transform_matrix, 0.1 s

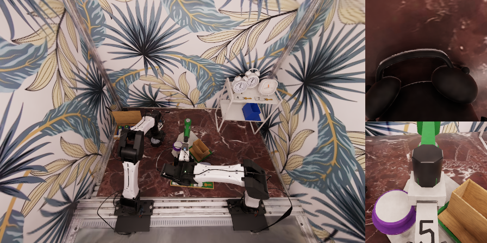R 241 34 173, 90 -9 -43, -10 -100 0, 21. L 419 229 28, 3 -1 -100, -29 -96 0, 85. Camera -94 68 887, 62 -3 -79, -1 -100 3
right matrix: 0.428 -0.099 0.898 0.241 -0.046 -0.995 -0.088 0.034 0.903 -0.003 -0.431 0.173; gripper: 0.021
left matrix: 0.956 -0.291 0.029 0.419 -0.291 -0.957 -0.005 0.229 0.029 -0.004 -1.000 0.028; gripper: 0.085

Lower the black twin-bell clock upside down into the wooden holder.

right matrix: 0.426 -0.108 0.898 0.242 -0.048 -0.994 -0.096 0.033 0.904 -0.002 -0.428 0.173; gripper: 0.040
left matrix: 0.956 -0.292 0.029 0.418 -0.292 -0.956 -0.011 0.228 0.031 0.002 -1.000 0.077; gripper: 0.070
